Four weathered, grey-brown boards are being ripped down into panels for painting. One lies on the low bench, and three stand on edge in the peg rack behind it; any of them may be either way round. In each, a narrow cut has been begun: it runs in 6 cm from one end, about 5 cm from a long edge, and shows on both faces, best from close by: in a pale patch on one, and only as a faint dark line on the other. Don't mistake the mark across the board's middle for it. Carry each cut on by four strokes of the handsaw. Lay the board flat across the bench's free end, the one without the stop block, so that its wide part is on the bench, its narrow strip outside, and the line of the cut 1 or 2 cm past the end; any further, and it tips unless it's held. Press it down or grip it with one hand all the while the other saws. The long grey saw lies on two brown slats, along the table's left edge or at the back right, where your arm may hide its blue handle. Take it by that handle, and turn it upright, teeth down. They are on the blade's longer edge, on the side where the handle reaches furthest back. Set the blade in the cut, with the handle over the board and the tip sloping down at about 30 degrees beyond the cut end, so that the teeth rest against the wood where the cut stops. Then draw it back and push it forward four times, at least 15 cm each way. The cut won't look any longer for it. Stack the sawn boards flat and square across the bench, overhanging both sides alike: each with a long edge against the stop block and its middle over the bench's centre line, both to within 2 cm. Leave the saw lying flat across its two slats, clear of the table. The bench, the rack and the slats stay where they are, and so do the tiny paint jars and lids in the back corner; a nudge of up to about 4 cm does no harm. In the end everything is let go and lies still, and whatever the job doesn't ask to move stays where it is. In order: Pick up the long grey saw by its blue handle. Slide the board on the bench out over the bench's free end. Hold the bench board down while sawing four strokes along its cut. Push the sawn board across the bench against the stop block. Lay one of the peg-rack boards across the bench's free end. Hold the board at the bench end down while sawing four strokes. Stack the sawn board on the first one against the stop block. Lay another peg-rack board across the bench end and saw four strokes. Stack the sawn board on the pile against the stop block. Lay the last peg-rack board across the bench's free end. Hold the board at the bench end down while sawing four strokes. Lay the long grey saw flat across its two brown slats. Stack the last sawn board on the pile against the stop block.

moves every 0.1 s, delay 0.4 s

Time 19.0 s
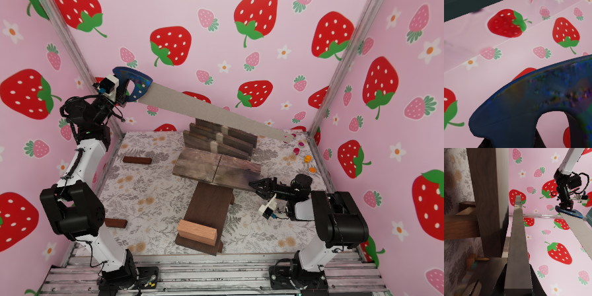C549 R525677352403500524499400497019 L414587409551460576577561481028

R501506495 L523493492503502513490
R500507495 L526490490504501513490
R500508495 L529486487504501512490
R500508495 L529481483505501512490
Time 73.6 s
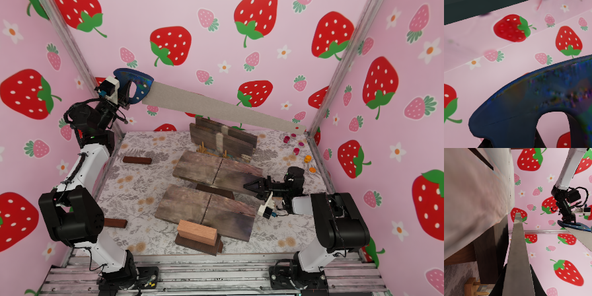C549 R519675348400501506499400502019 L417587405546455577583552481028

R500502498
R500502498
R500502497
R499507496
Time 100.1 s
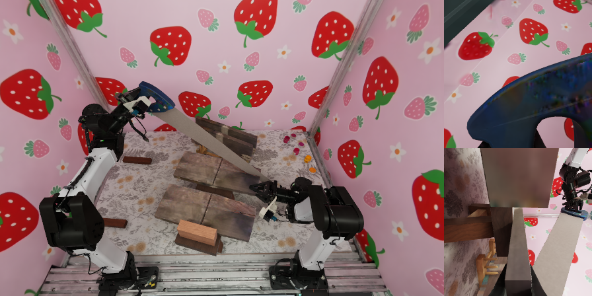C549 R526681351403501524499400500019 L436597401560468573552585494028

R500505498 L509492487511497503490
R500505498 L494485493510496503490
R500505498 L477478500508496504490
R500505498 L463470504508496505490
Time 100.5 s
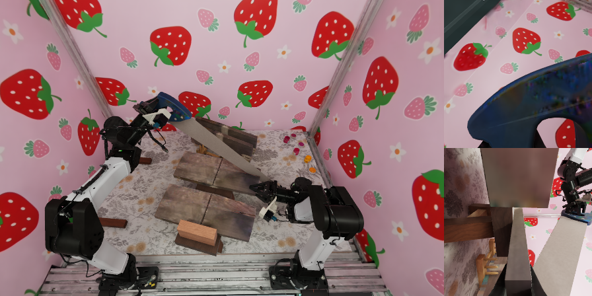C549 R526681351403501524499400500019 L449602395560464572552585499027

R500505498 L450463509507495505490
R500505498 L448465512506496506490
R500505498 L451473516504497506490
R500505498 L454481519501498506490
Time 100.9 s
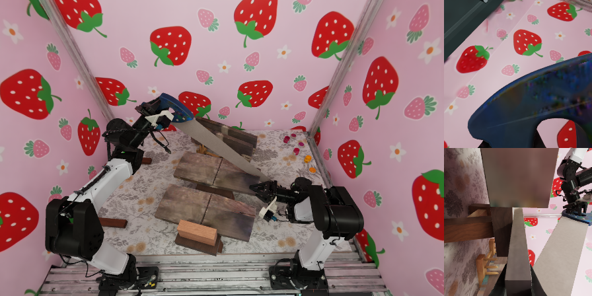C549 R526681351403501524499400500019 L448601395559463572552585502027

R500505498 L457486520499499507490
R500505498 L459488519499500507490
R500505498 L470492514499502508490
R500505498 L481498511499504508490
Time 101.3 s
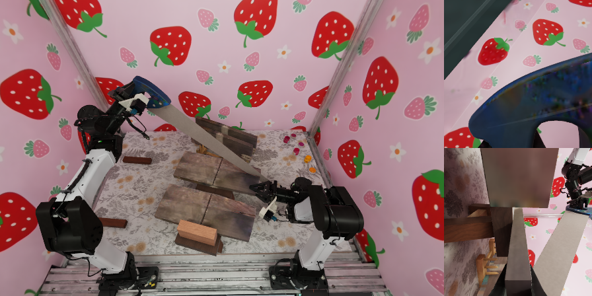C549 R526681351403501524499400500019 L430587399554459574552585509027

R500505498 L504510504499506508490
R500505498 L521519499499507508490
R500505498 L541528492499508508490
R500505498 L555535485500509508490
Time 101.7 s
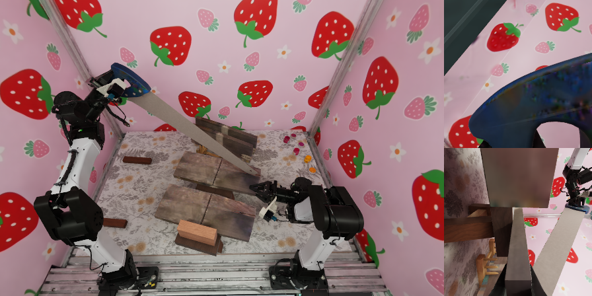C549 R526681351403501524499400500019 L414581405551460577553584508027

R500505498 L568530475504510509490
R500505498 L573521467508511510490
R500505498 L572517464509511509490
R500505498 L570519466509510508490
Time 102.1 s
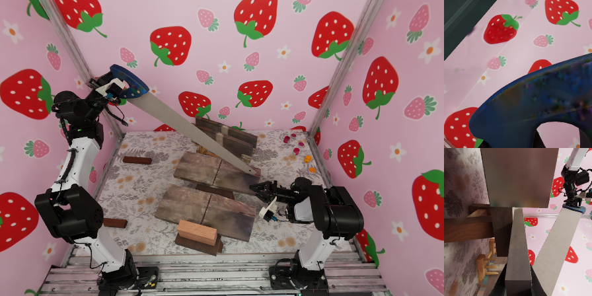C549 R526681351403501524499400500019 L414586407549464579555583504027

R500505498 L566522469507509507490
R500505498 L563524471506508506490
R500505498 L549517475507506505490
R500505498 L538510477507505504490
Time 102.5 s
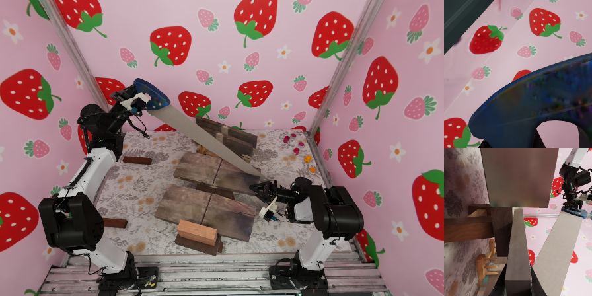C549 R526681351403501524499400500019 L432594402553463577554584503027

R500505498 L516497484507503504490
R500505498 L499489489507501505490
R500505498 L481480496506500505490
R500505498 L466473501506499506490
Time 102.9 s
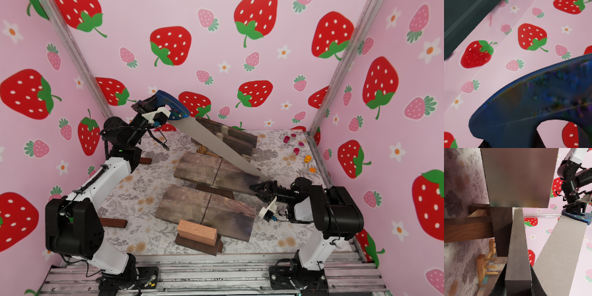C549 R526681351403501524499400500019 L448601396556462574553585504027

R500505498 L456467506505499507490
R500505498 L455469509504499507490
R500505498 L457476514502500507490
R500505498 L458484519499500507490
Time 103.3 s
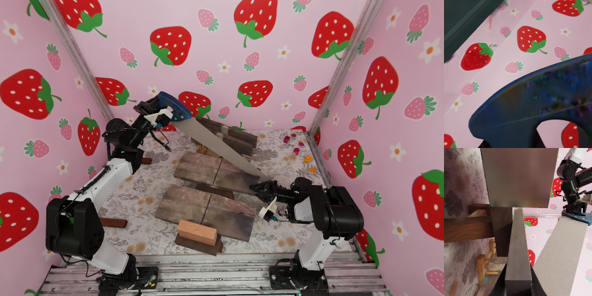C549 R526681351403501524499400500019 L447600396556461573553585505027

R500505498 L458489521498501507490
R500505498 L459490520498501507490
R500505498 L478507514490510505490
R500505498 L497525510481519502490
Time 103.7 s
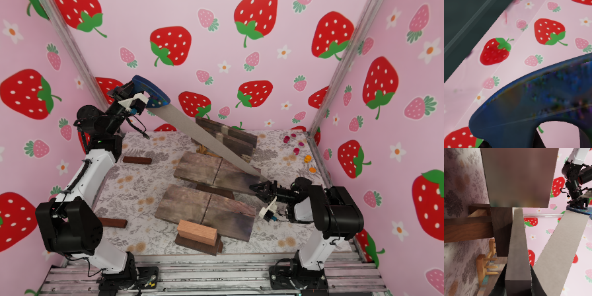C549 R526681351403501524499400500019 L430587398553458574552585510027

R500505498 L511529505483519502490
R500505498 L519528502486518503490
R500505498 L523525499488517503490
R500505498 L525521497490517503490
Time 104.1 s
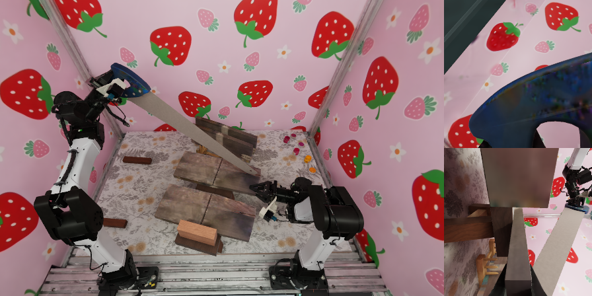C549 R526681351403501524499400500019 L414581405551461577554584507027

R500505498 L525520497491517503490
R500505498 L524520497491516503490
R500505498 L521519497491515503490
R500505498 L520518496492514503490
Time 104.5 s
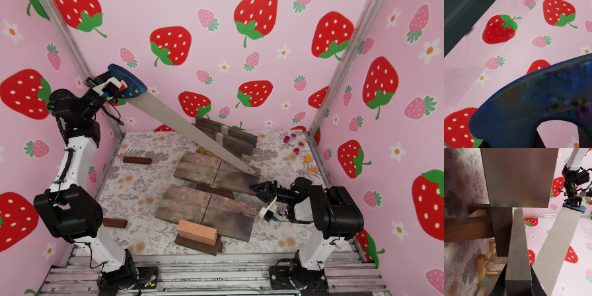C549 R526681351403501524499400500019 L412583407552465578554584502027

R500505498 L519513494494513503490
R500505498 L517508493497511503490
R500505498 L514504493499509503490
R500505498 L510502495500506502490
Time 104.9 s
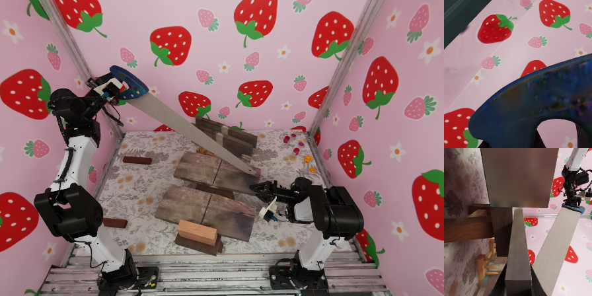C549 R526681351403501524499400500019 L412586407554468578554584496027

R500505498 L506501497501503502490
R500505498 L502500499
R500505498 L498499501
R500505498 L496498502502497500490
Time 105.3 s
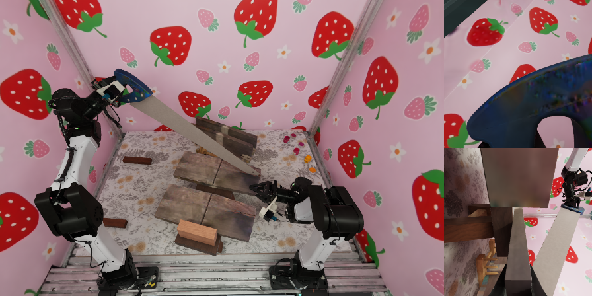C549 R526681351403501524499400500019 L416588406561472574553584488028

R500505498 L495498502502496500490
R500505498 L495498502502496500490
R500505498 L495497502502496500490
R500505498 L495498502502496500490
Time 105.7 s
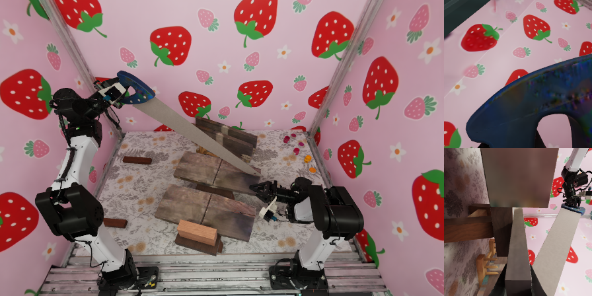C549 R526681351403501524499400500019 L418589405565474571551585485027

R500505498 L495498502502496500490
R500505498 L496498502502497500490
R500505498 L496498502502497500490
R500505498 L496497502501498496490
R500505498 L497496502500498493490
R500505498 L497495503499498489490
R500505498 L496492503498498486490
R500505498 L493489503496498480490
R500505498 L490487503494498475490
R500505498 L489487503493496471490
R500505498 L489486501493495469490
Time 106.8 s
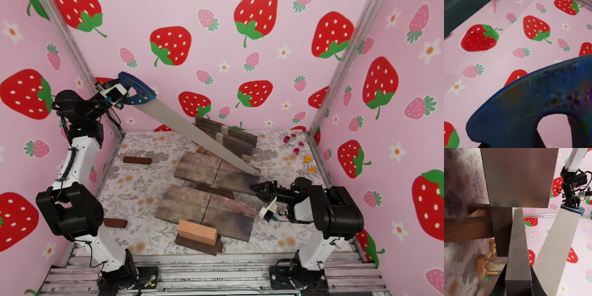C549 R526681351403501524499400500019 L419590405565473571552584484027

R500505498 L491485496495492470490
R500505498 L493480490497490471490
R500487498507499499490 L493473485501491477490
R499469498517498498490 L491465482505493483490
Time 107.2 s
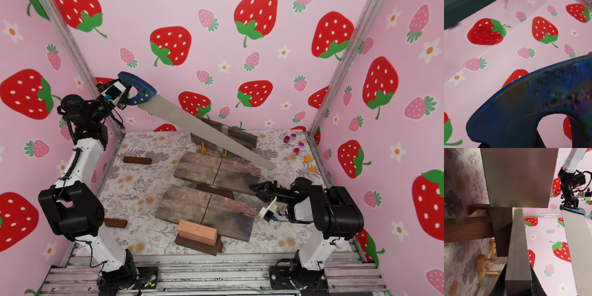C549 R526681351403501524499400500019 L419591407560467573565574480027

R498468493516497499490 L489464483506494488490
R497469489515497499490 L489469485505496490490
R495473484512497500490 L491473486504497492490
R493477480509497500490 L491475486504498492490
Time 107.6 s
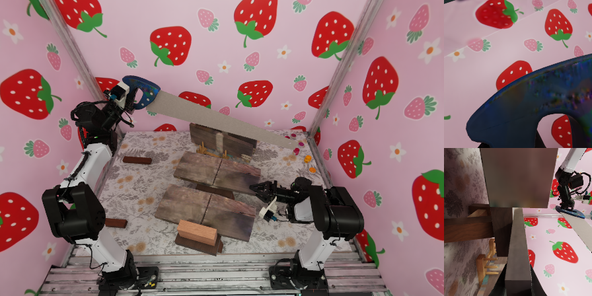C549 R526681351403501524499400500019 L420595409549464579578558478027

R494478485510497500490 L494477487504498493490
R495478492511497500490 L496482490504499495490
R495479496511497500490 L498491495502500497490
R495479497511497500490 L499501501
